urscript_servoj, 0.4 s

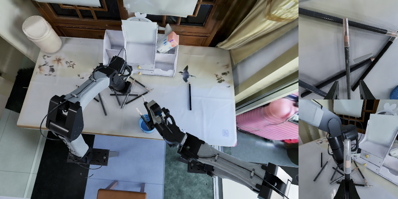R joints 66 71 40 21 26 4, 228 22 246, 76 63 -17, 64 -77 1, 7. L joints -19 110 80 -51 12 -2, 355 146 54, 7 -25 -97, -33 -92 22, 33. Camera 51 0 885, 30 2 -95, 8 -100 0
servoj([1.1536, 1.2420, 0.6939, 0.3614, 0.4474, 0.0696]) # right
rq_move(235) # right
servoj([-0.3361, 1.9249, 1.3948, -0.8888, 0.2138, -0.0319]) # left
rq_move(163) # left

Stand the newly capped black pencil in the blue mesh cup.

servoj([1.1536, 1.2420, 0.6931, 0.3614, 0.4474, 0.0695]) # right
rq_move(255) # right
servoj([-0.3423, 1.9470, 1.4026, -0.8266, 0.2046, -0.0585]) # left
rq_move(160) # left
